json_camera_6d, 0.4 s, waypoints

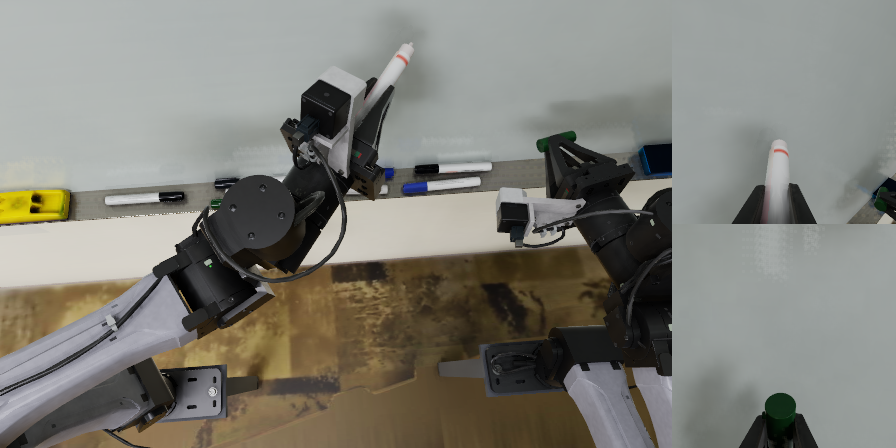R 279 -95 609, -28 -81 51, -9 -51 -86, 17. L 41 -128 473, 54 -83 15, 84 51 -21, 16. Camera 811, -1 -29 -96
{"right": {"position": [0.279, -0.095, 0.609], "rotation": [-0.957, 0.285, -0.064, -0.093, -0.505, -0.858], "gripper": 0.017}, "left": {"position": [0.041, -0.128, 0.473], "rotation": [-0.101, -0.238, -0.966, 0.836, 0.506, -0.212], "gripper": 0.016}}

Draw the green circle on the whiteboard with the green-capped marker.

{"right": {"position": [0.270, -0.088, 0.612], "rotation": [-0.934, 0.344, -0.091, -0.107, -0.514, -0.851], "gripper": 0.000}, "left": {"position": [0.043, -0.129, 0.477], "rotation": [-0.065, -0.237, -0.969, 0.835, 0.520, -0.183], "gripper": 0.000}}
